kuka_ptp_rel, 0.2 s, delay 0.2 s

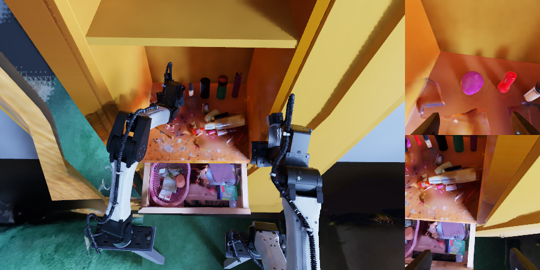R joints -3 48 62 -57 -7 -7, 245 -220 276, 74 10 -67, 13 -99 0, 75. L joints -15 131 90 9 -25 -14, 607 139 86, 85 20 -48, 23 -97 0, 69. Camera -127 -37 895, 54 2 -84, 5 -100 2

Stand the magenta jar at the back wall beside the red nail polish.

R: GRIP(75.2)
L: PTP_REL {A1 -0.84, A2 -5.82, A3 -0.36, A4 -5.28, A5 4.20, A6 2.68}
L: GRIP(94.0)
